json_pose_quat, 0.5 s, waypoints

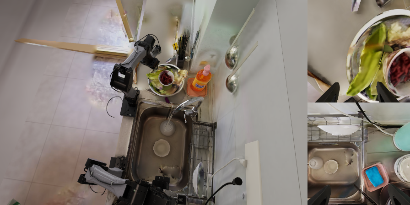R 273 -273 527, 47 0 -88, 0 -100 0, 92. L 108 466 345, 28 9 -95, 86 -48 21, 60. Camera 203 -189 1428, -5 35 -94, 99 14 0
{"right": {"position": [0.273, -0.273, 0.527], "rotation": [0.001, -0.970, 0.000, -0.244], "gripper": 0.092}, "left": {"position": [0.108, 0.466, 0.345], "rotation": [0.033, 0.846, 0.511, 0.147], "gripper": 0.060}}

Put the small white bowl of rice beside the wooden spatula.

{"left": {"position": [0.134, 0.438, 0.355], "rotation": [0.065, 0.852, 0.483, 0.192]}}
